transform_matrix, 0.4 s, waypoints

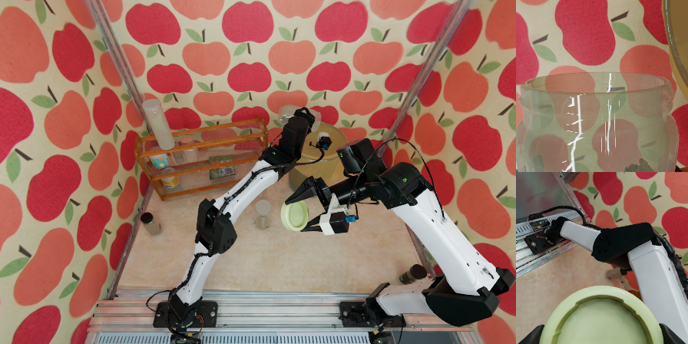R 143 -24 406, -22 88 -42, 50 47 73, 78. L 524 -77 397, 96 -26 -6, 1 27 -96, 80. Camera -134 72 883, 65 0 -76, 0 -100 0
right matrix: -0.841 0.496 -0.218 0.143 0.047 0.468 0.883 -0.024 0.539 0.732 -0.417 0.406; gripper: 0.078
left matrix: -0.265 0.013 0.964 0.524 -0.927 0.272 -0.258 -0.077 -0.265 -0.962 -0.060 0.397; gripper: 0.080

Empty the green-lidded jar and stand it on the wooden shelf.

right matrix: -0.786 0.559 -0.263 0.132 0.079 0.512 0.855 -0.030 0.613 0.652 -0.447 0.393; gripper: 0.063
left matrix: -0.185 0.052 0.981 0.520 -0.874 0.447 -0.189 -0.072 -0.449 -0.893 -0.037 0.420; gripper: 0.062
